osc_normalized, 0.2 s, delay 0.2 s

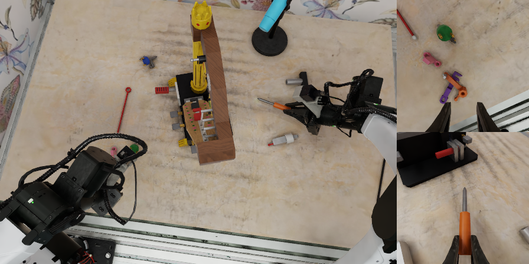R 443 -212 43, 23 81 -54, 96 -28 0, 14. L 178 218 98, 25 -6 -97, -55 -83 -9, 31. Camera 159 1 764, 25 4 -97, 13 -99 -1

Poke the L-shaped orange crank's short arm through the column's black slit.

[0.000, 0.000, 0.000, 0.000, 0.000, 0.000, 1.00, -0.021, 0.011, -0.030, 0.013, 0.016, -0.005, 0.34]
